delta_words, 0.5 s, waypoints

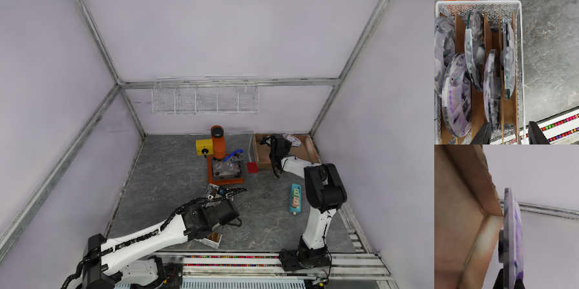R 375 736 649, 59 33 73, 17 -94 28, 6. L -9 708 242, 18 89 42, 93 -2 -36, 33. Camera 882, -1 75 66, 100 2 0

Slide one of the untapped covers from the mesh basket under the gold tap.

R right 51 down 47 away 33 cw 22 tipleft 2 close 6 L left 13 down 14 near 5 tipnear 4 ccw 2 tipleft 3 close 1
